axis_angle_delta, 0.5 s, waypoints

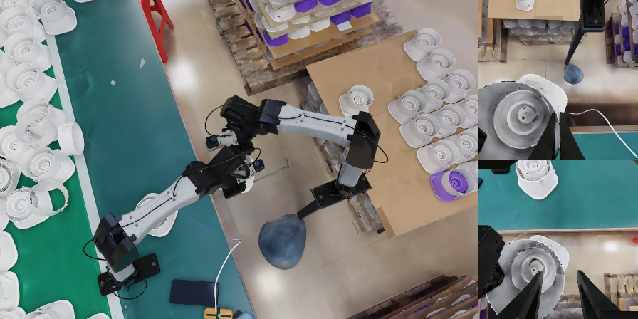R 236 -50 461, 2 51 -86, 100 -1 1, 52. L 130 -56 438, -2 -47 -88, -100 2 2, 7. Camera -83 36 1374, 29 -11 -95, -37 -93 0

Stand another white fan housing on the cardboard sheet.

right position: 0.5 0.3 -1.7; rotation: -0.57 0.60 -0.56 2.5; gripper: 5.2
left position: 0.2 -0.1 0.0; rotation: -0.05 -0.96 0.27 0.6; gripper: 0.0
